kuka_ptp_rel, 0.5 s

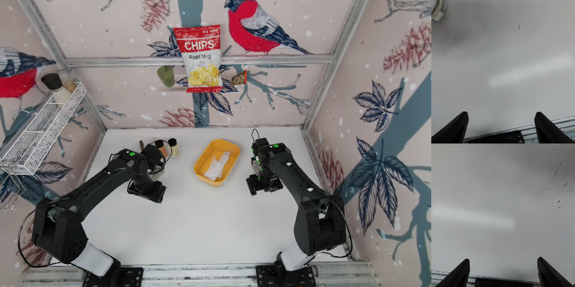R joints 13 91 76 -75 0 1, 271 -245 123, -1 0 -100, 21 -98 0, 74. L joints -26 91 75 -73 0 -5, 255 187 128, 1 0 -100, -35 -94 0, 74. Camera -130 -65 892, 65 0 -76, -1 -100 -1

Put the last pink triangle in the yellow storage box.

END
